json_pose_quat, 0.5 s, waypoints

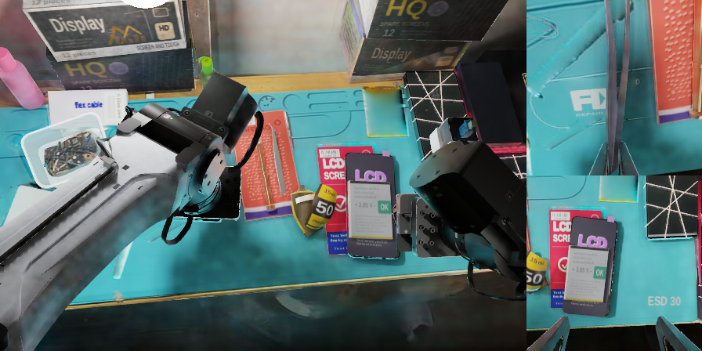R 235 -157 121, 41 -3 -91, -4 -100 1, 77. L 286 126 56, 9 -4 -100, -13 -99 3, 10. Camera 107 92 653, 34 -8 -94, -9 -99 5
{"right": {"position": [0.235, -0.157, 0.121], "rotation": [0.008, 0.978, -0.021, 0.209], "gripper": 0.077}, "left": {"position": [0.286, 0.126, 0.056], "rotation": [0.018, 0.997, -0.062, 0.044], "gripper": 0.010}}

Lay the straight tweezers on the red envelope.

{"right": {"rotation": [0.011, 0.977, -0.022, 0.211]}, "left": {"position": [0.317, 0.069, 0.050], "rotation": [-0.003, 0.999, 0.018, 0.035], "gripper": 0.003}}
